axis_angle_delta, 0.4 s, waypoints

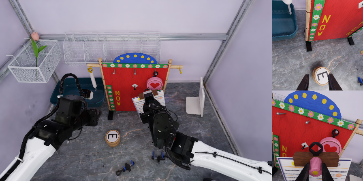R 313 -58 348, 99 12 -3, 13 -96 25, 18. L 310 180 256, 69 -30 -65, -23 -95 19, 32. Camera -57 18 817, 66 -4 -75, -3 -100 2

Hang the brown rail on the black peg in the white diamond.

right position: 3.7 4.7 -6.7; rotation: 0.86 -0.23 -0.45 21.3; gripper: 0.5
left position: -0.3 -0.1 -0.8; rotation: 0.21 0.73 -0.65 1.9; gripper: 3.2
